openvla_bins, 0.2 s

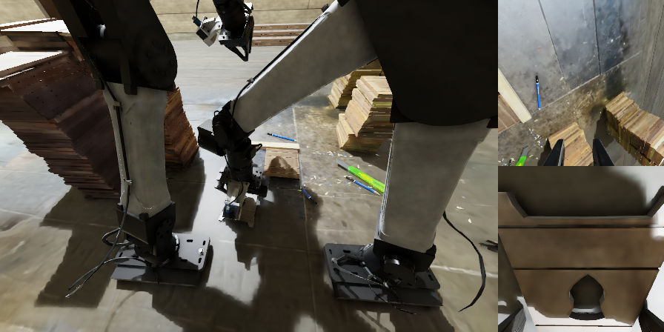R -15 83 477, 4 68 73, -97 -14 19, 95. L -8 -328 470, 30 22 93, 26 -95 14, 25. Camera 418, -3 -68 -73

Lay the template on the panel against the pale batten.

128 128 128 128 128 128 249 128 128 128 128 128 128 66
